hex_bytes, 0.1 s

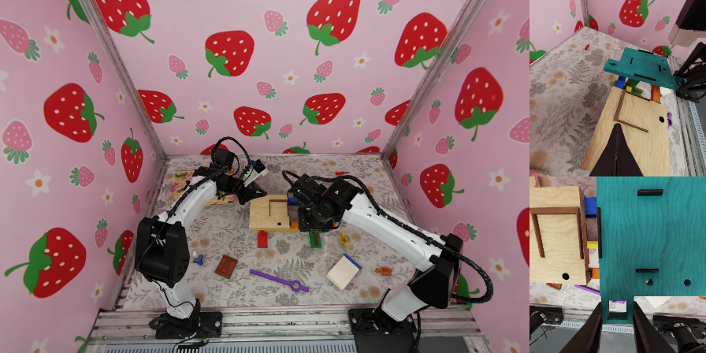R 140 688 352, -9 97 22, 100 8 2, 38. L -6 679 472, 82 55 11, 28 -22 -93, 0. Camera 893, 0 78 63, 100 0 0

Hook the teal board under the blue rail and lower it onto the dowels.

7F880780B800800800FFF7FA7FE801800800800FFF
